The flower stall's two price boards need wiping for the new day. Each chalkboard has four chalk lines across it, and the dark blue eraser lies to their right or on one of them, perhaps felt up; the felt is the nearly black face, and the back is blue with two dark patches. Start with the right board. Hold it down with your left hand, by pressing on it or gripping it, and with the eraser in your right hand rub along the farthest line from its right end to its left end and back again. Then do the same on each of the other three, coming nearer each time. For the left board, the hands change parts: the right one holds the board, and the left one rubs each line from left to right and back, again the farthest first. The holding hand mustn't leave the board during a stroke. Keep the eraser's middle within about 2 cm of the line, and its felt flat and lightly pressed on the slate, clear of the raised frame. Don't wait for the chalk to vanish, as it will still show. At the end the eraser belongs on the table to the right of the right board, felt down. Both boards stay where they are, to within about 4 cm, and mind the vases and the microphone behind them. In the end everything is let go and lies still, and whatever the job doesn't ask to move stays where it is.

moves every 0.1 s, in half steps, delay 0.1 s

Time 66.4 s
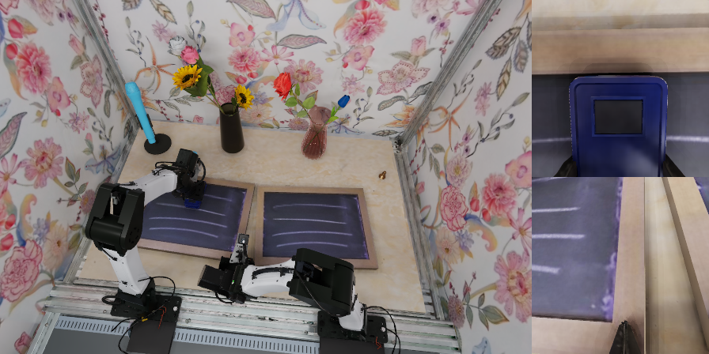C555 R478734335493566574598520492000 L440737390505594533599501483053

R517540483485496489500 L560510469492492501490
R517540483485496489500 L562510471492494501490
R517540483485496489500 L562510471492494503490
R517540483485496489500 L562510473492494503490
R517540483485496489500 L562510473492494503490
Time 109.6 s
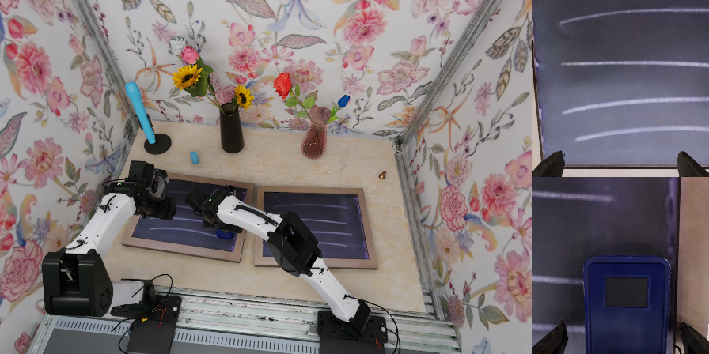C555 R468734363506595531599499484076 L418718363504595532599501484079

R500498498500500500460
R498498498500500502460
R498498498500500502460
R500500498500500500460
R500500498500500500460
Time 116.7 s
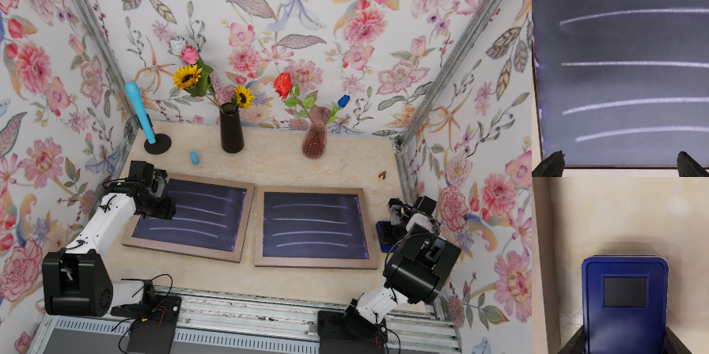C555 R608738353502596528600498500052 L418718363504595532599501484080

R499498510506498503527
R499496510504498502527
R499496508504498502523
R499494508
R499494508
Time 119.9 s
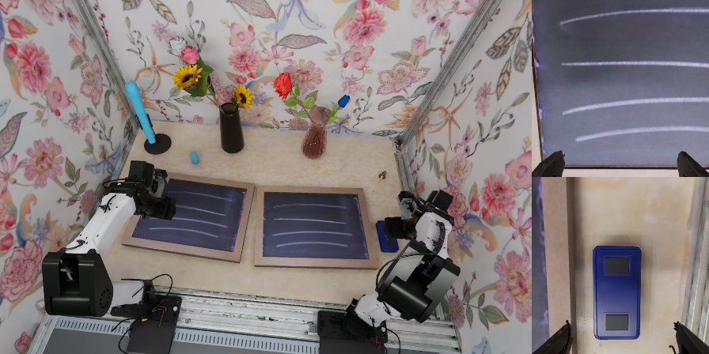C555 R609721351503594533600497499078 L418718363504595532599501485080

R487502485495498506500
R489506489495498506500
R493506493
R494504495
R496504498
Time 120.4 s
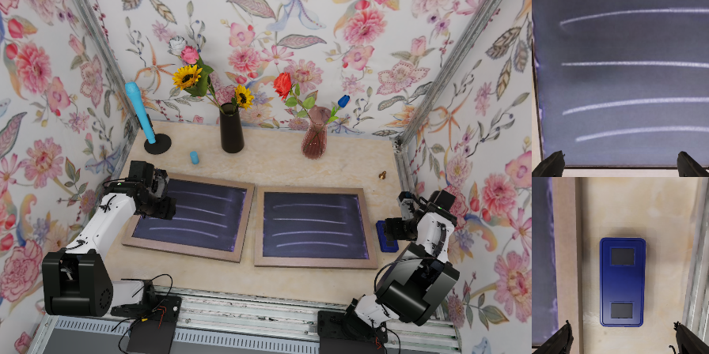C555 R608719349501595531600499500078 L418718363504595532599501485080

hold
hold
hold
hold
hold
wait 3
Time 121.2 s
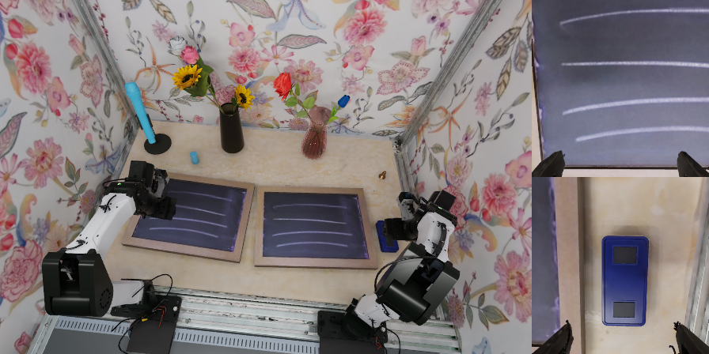C555 R607720349500595531600500501078 L418718363504595532599501485080

hold
hold
hold
hold
hold
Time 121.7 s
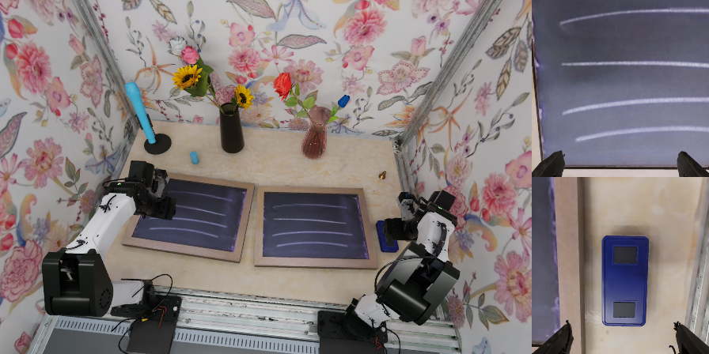C555 R607720349500595531600500501078 L418718363504595532599501485080

hold
hold
hold
hold
hold
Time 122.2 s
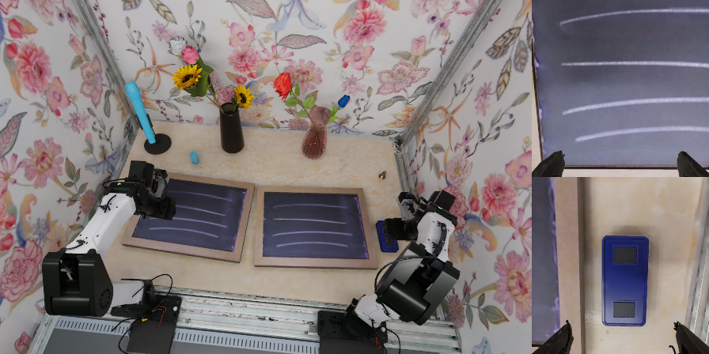C555 R607720349500595531600500501078 L418718363504595532599501485080

done
